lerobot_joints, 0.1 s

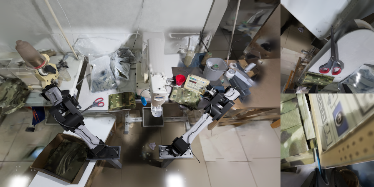R joints -50 147 121 -70 -47 -107, 397 -512 16, 53 52 -67, 76 -64 11, 29. L joints 43 108 88 -74 22 -80, 288 416 107, 20 -31 -93, 83 56 -1, 35. Camera -192 -28 985, 54 1 -84, -1 -100 -3
{"right_j1.pos": -50.2, "right_j2.pos": 146.6, "right_j3.pos": 121.1, "right_j4.pos": -69.8, "right_j5.pos": -47.2, "right_j6.pos": -106.5, "right_grip.pos": 31, "left_j1.pos": 42.9, "left_j2.pos": 107.8, "left_j3.pos": 88.4, "left_j4.pos": -73.8, "left_j5.pos": 22.4, "left_j6.pos": -80.4, "left_grip.pos": 38}

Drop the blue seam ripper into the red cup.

{"right_j1.pos": -49.7, "right_j2.pos": 145.8, "right_j3.pos": 120.2, "right_j4.pos": -69.7, "right_j5.pos": -46.0, "right_j6.pos": -106.7, "right_grip.pos": 31, "left_j1.pos": 42.9, "left_j2.pos": 107.8, "left_j3.pos": 88.4, "left_j4.pos": -73.8, "left_j5.pos": 22.4, "left_j6.pos": -80.4, "left_grip.pos": 38}
